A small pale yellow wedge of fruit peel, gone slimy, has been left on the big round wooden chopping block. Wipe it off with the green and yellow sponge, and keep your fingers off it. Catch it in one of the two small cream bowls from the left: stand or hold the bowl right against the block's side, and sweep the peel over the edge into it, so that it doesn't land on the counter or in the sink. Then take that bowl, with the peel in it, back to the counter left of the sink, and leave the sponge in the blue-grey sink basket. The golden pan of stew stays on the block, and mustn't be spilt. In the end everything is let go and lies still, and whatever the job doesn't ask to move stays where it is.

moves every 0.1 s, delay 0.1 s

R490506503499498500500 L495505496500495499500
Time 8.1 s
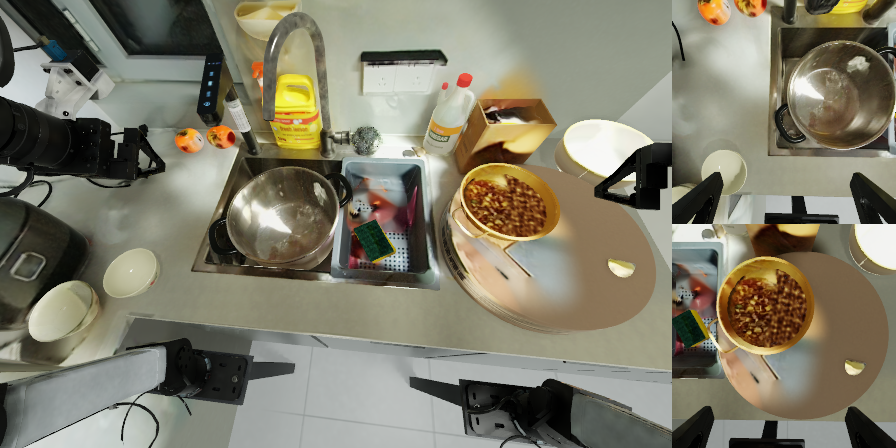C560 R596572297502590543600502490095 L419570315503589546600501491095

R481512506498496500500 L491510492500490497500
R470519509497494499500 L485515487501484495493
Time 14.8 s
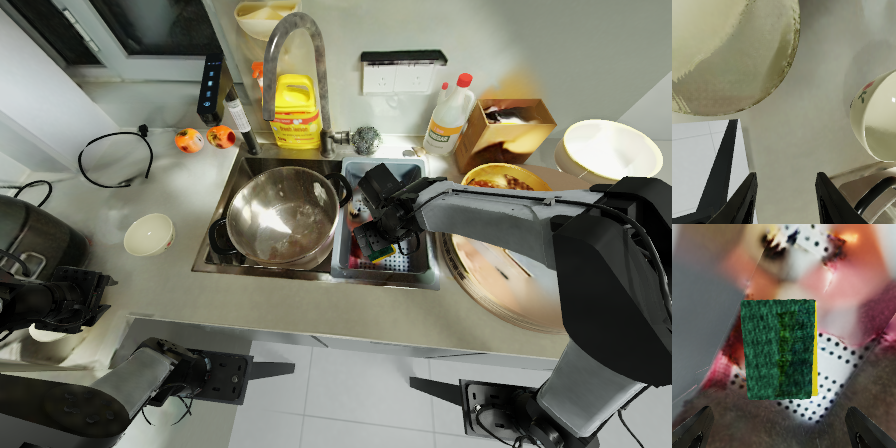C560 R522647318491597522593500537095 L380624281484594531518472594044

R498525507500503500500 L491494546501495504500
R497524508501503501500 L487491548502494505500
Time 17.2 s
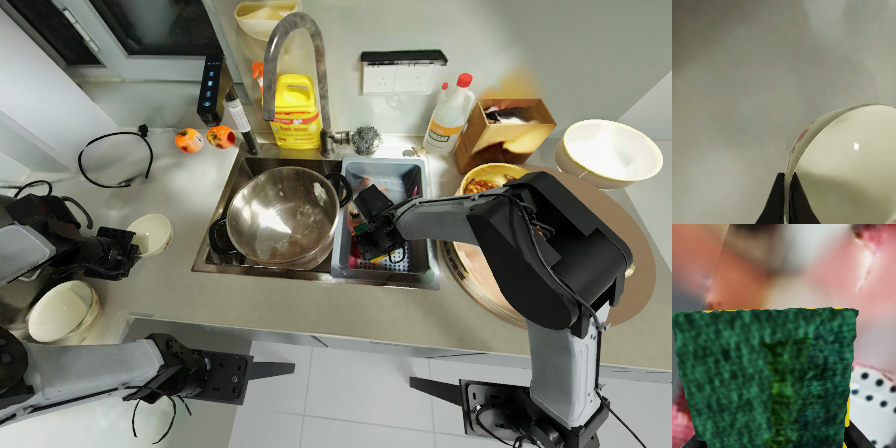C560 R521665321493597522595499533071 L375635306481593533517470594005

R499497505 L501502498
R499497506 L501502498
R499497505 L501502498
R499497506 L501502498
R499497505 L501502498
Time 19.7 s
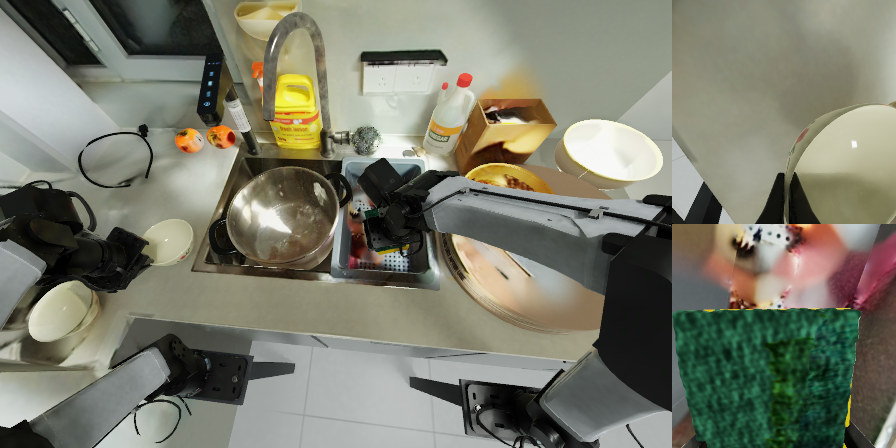C560 R525636314499597523599498515070 L397623296490595530547478585005

R516445482503518500490 L545488499507514498496
R521448480502518499490 L544488498507513497496
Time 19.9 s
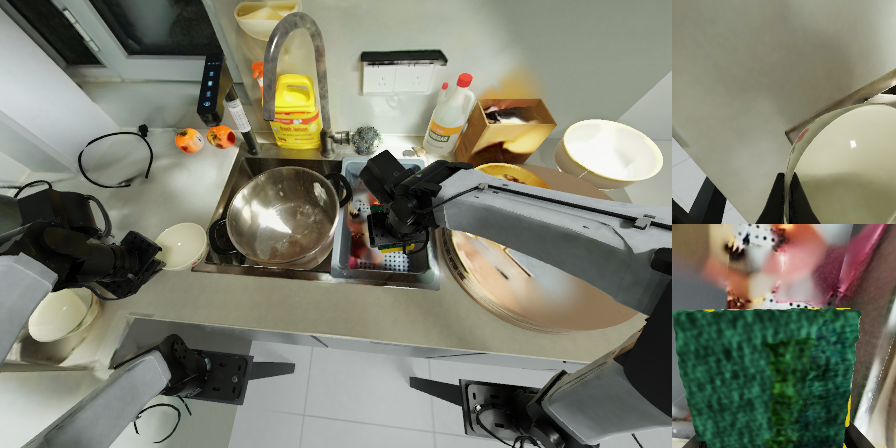C560 R527629312501597524600498506070 L404623294493595531555478580005

R524451478502519499490 L543489497506511497496
R530457477501519499490 L542490497506510497496
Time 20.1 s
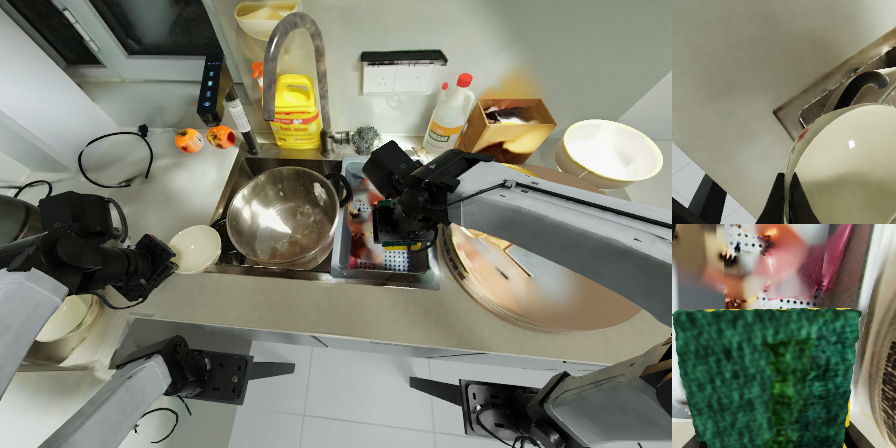C560 R529622310503597525600498497070 L411622293497595532562477575005

R534461477502520499490 L544491497506510497496
R537464477502520499490 L542491497506508496496
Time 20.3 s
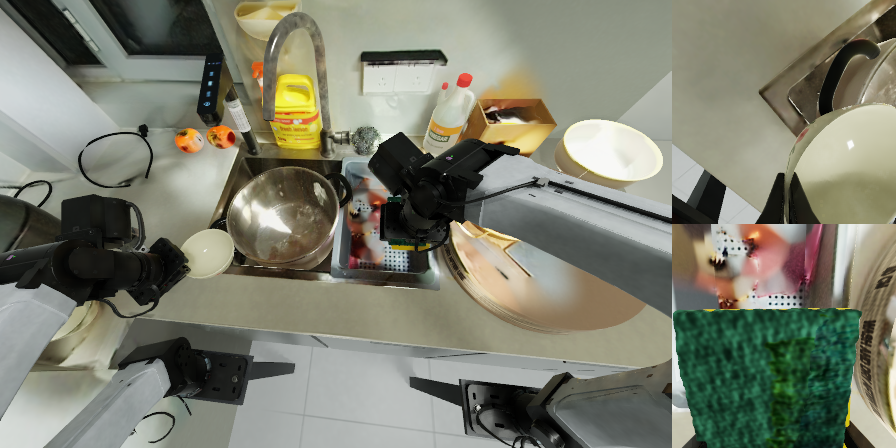C560 R533616307505597525599497489070 L419622291499595532569477569005

R542471479502520499490 L542491497505507496496
R548477479502520498490 L542491497505506496496
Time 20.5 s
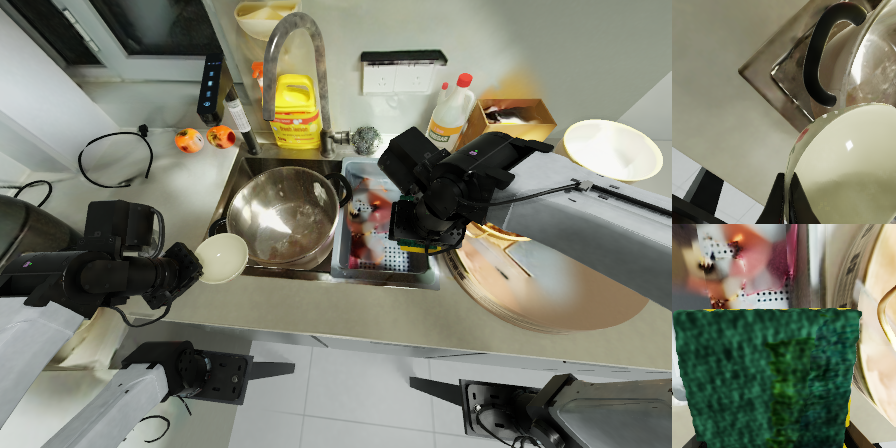C560 R537611304508597525598498480070 L426623289502595532574477563005

R550483479501520498490 L542491498505506496496
R551490477500518498490 L542491498505504495496
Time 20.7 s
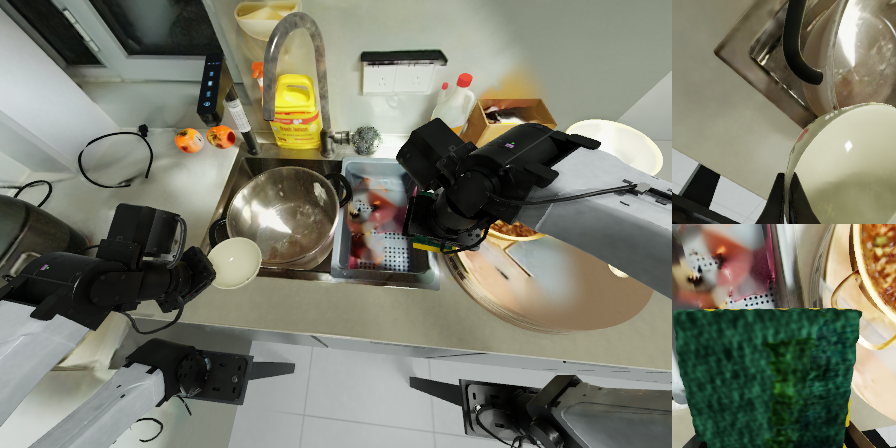C560 R543608302510596525595498469070 L433623287504595532579478557005

R551494478500517498490 L542491499505502494496
R551497479501516498490 L543492500505501494496
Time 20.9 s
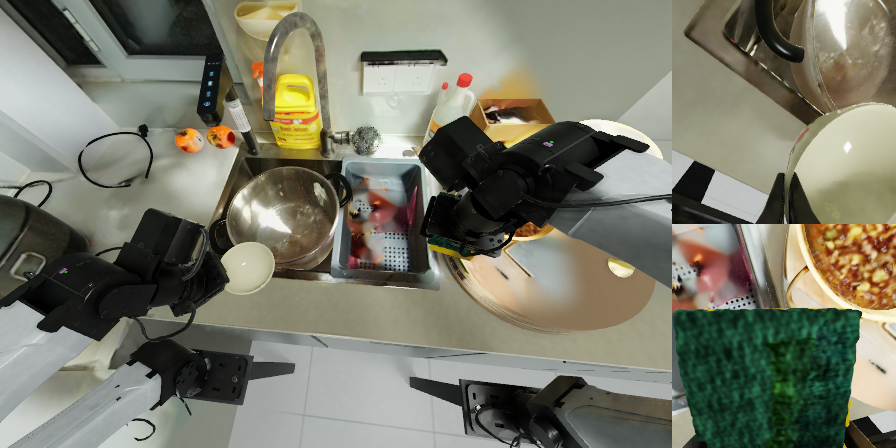C560 R551606300513596524592498460070 L439623285506595532583478551005

R550497480501516498490 L545491502505500494496
R549498481501515498490 L548491504506498493496
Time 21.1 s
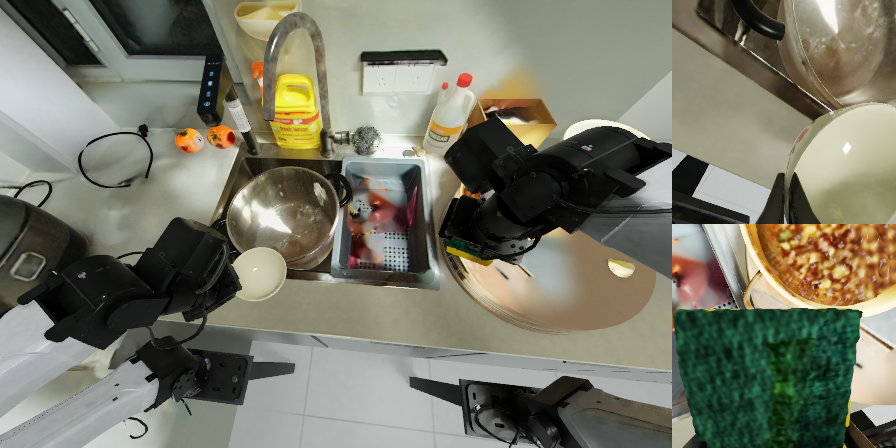C560 R558606297515596523588497452070 L445624283506595531586479546005

R548498482501515498490 L551488506507497492496
R547499483501514498490 L554484508508496490496
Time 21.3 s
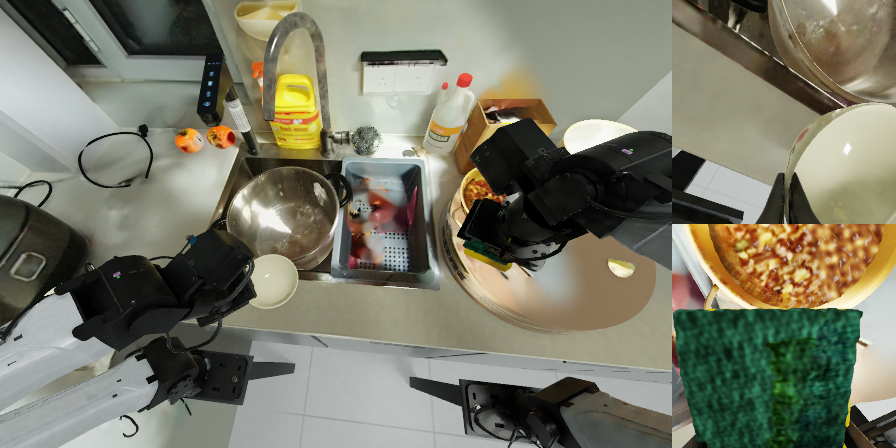C560 R566606295517596521583497444070 L451627280504596528588483544005

R547499484501514498490 L557481510508496488496
R547500484501513498490 L559481510507497487496
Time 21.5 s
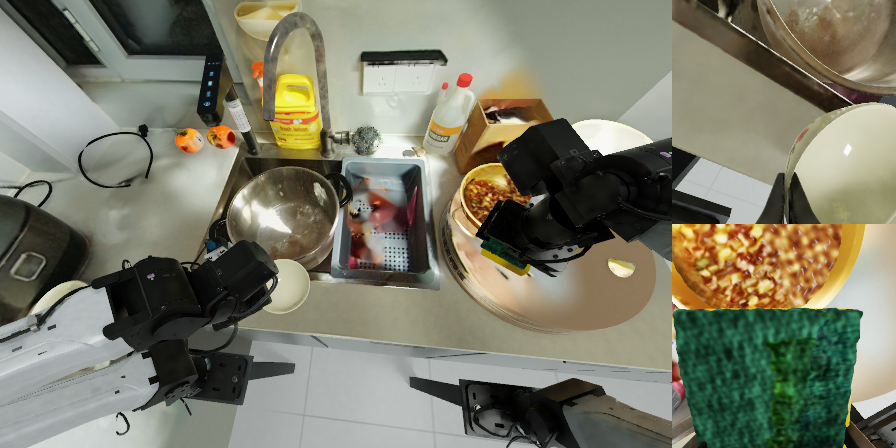C560 R573606293520596520577498436070 L457627279503596529590484542005

R547501485501512497490 L559483507506498488496
R546501486501511497490 L560485505505499488496
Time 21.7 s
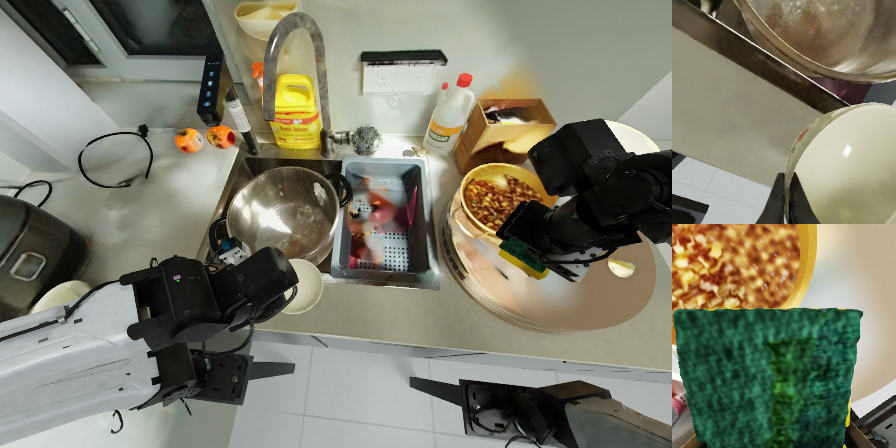C560 R581606292522596518570498429070 L463627279504595530590483540005

R545501488501510498490 L561485504505500488496
R545501492502510498490 L561485504504500488496
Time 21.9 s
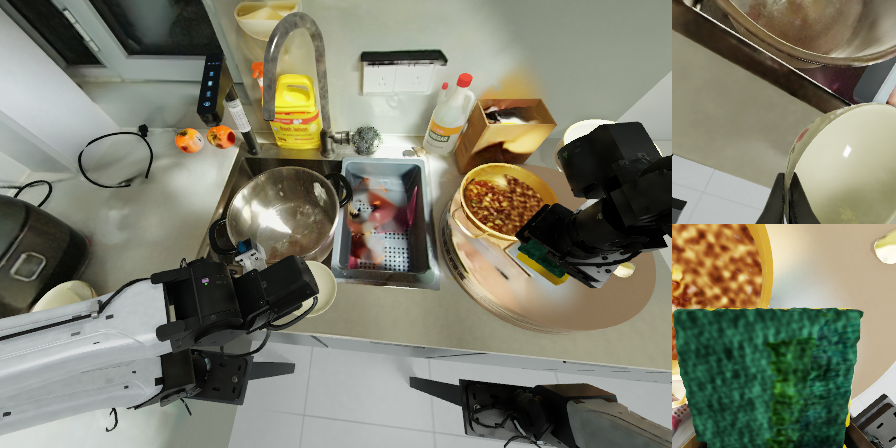C560 R589607290524596515564497423070 L470628278505595531591483538005

R544501494502510498490 L562485503504500489496
R542501495502509498490 L562486502503501489496
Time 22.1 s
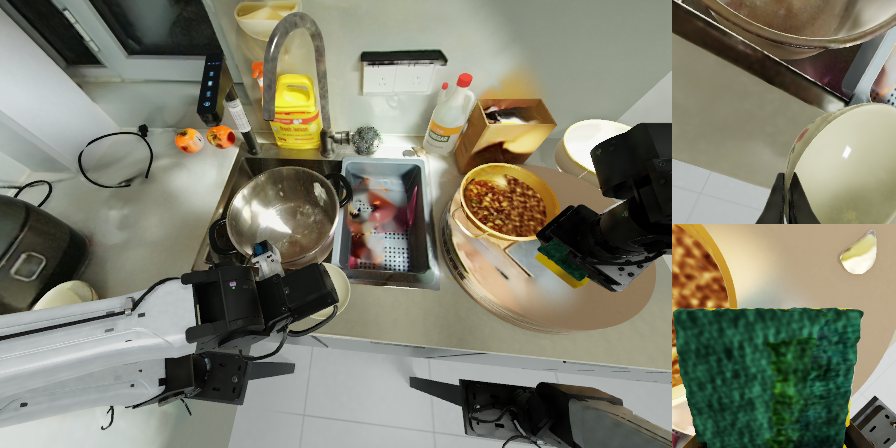C560 R597607288526596513557496418070 L477629277506595531591482536005

R542502497502509498490 L562487501503501489496
R543504500502509499490 L561487500502502490496
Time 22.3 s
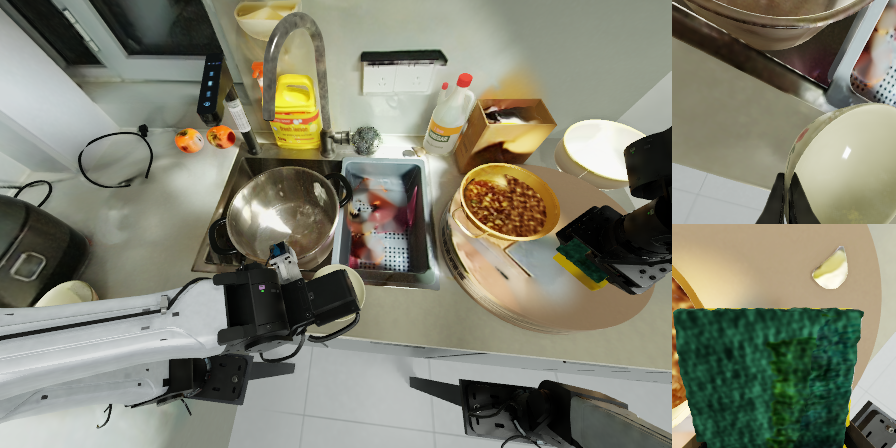C560 R604607287528595512550496413070 L485629277508595531592481534005

R543503502502510499490 L561487499502502490496
R543501505503510499490 L561487499502502490496
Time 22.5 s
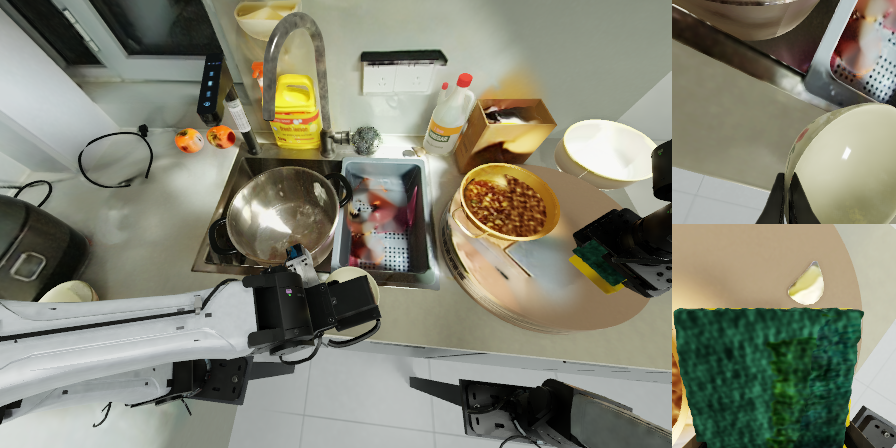C560 R611608286529595508543495410070 L492630276509595531593481532005

R543498507505510498490 L560488498502502490496
R544497507505510498490 L559488498501502491496
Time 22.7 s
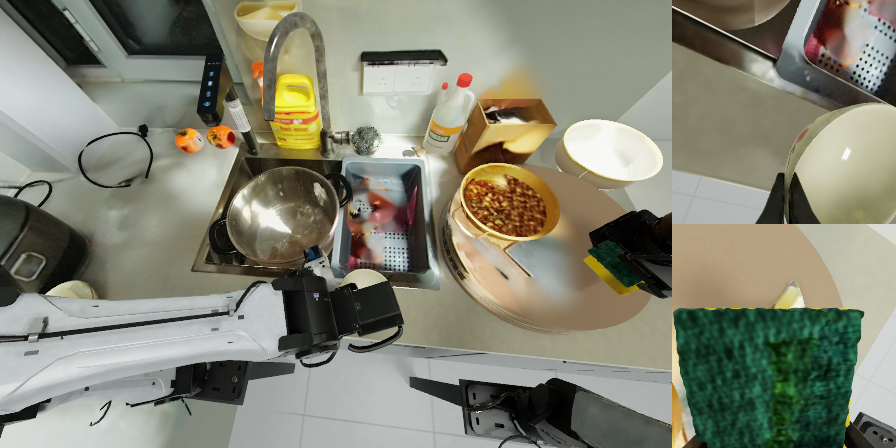C560 R618609285529595505535494407070 L499630275510594531593480530005

R545498507505510498490 L560488497501503491496
R545498507504510498490 L560488497501503491496
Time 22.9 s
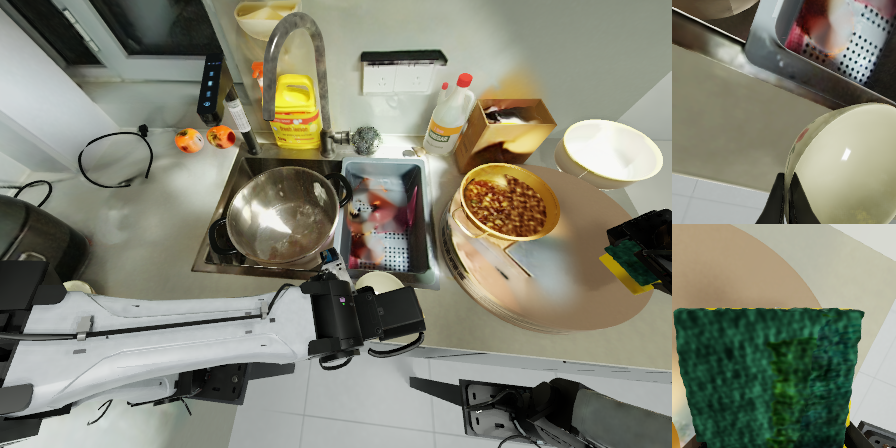C560 R626610285530595503528495404070 L506631274511594531594480528005

R545499507504510498490 L559489496501503492496
R544499506504511498490 L558490496501503493496
